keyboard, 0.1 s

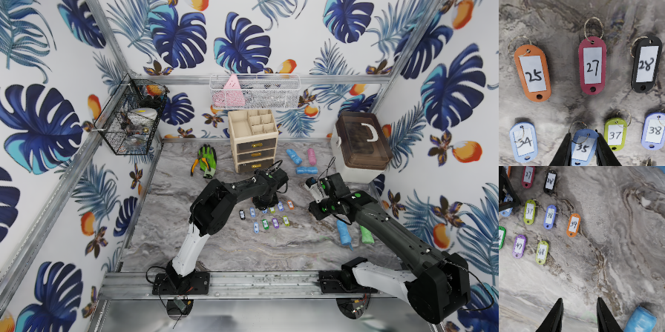R 260 754 378, -20 90 38, 88 -1 47, 33. L 74 864 445, 3 99 14, 98 -5 20, 24. Camera 892, 0 79 62, 100 0 0

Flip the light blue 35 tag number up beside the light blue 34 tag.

R> d4 f2 s1 k2 e2 L> f3 w1 x11
